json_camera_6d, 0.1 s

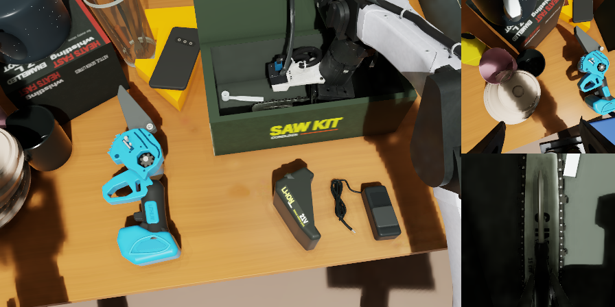R 165 -101 814, -18 45 88, -5 -89 45, 15. L -352 -41 501, 15 1 99, 97 19 -15, 74. Camera 711, -4 -45 -89
{"right": {"position": [0.165, -0.101, 0.814], "rotation": [-0.983, -0.037, -0.182, -0.049, -0.894, 0.445], "gripper": 0.015}, "left": {"position": [-0.352, -0.041, 0.501], "rotation": [0.186, -0.982, -0.022, 0.971, 0.188, -0.146], "gripper": 0.074}}

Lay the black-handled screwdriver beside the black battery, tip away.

{"right": {"position": [0.164, -0.109, 0.807], "rotation": [-0.981, -0.035, -0.189, -0.050, -0.905, 0.423], "gripper": 0.009}, "left": {"position": [-0.351, -0.041, 0.502], "rotation": [0.187, -0.982, -0.022, 0.971, 0.188, -0.147], "gripper": 0.074}}
